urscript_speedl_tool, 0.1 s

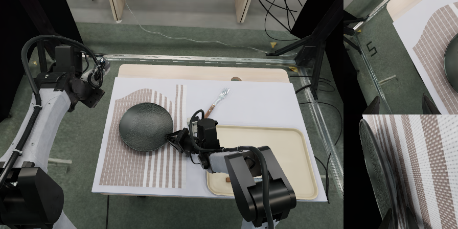R -3 778 328, -78 47 41, 41 88 -24, 15. L -259 619 427, -1 85 52, 81 31 -49, 51. Camera 798, 1 88 48, 100 -1 0

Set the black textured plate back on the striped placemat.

speedl(in_tool([0.003, 0.001, -0.003, 0.00, 0.00, 0.00]), a=5) # right
rq_move(212) # right
speedl(in_tool([0.000, 0.000, 0.000, 0.00, 0.00, 0.00]), a=5) # left
rq_move(111) # left
